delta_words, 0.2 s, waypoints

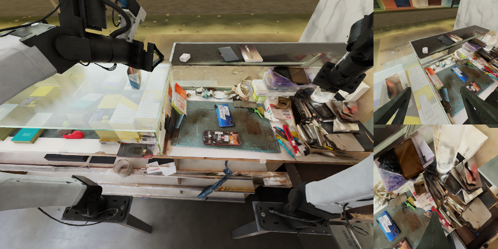R 474 329 429, 32 83 45, 76 6 -65, 0. L -120 208 454, 49 44 75, 84 -1 -54, 91. Camera 549, -2 77 64, 100 2 0

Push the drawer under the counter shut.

R right 3 down 5 near 45 tipnear 2 cw 6 tipleft 1 L left 1 down 7 away 3 tipnear 1 ccw 1 tipleft 1 open 1
